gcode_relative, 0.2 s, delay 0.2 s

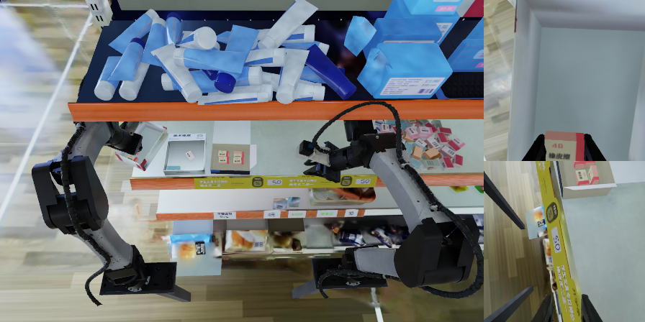R 268 -190 109, 20 60 -78, 98 -20 9, 27. L 401 360 33, 33 -6 -94, -34 -94 -6, 34. Camera -111 25 824, 49 -3 -87, -3 -100 1

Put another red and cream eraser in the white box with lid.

T1 G91 G1 X0.0 Y0.0 Z0.0 A0.0 B0.0 C0.0 S27.4
T2 G91 G1 X-4.1 Y-18.7 Z18.1 A-0.9 B-5.5 C3.1 S12.2
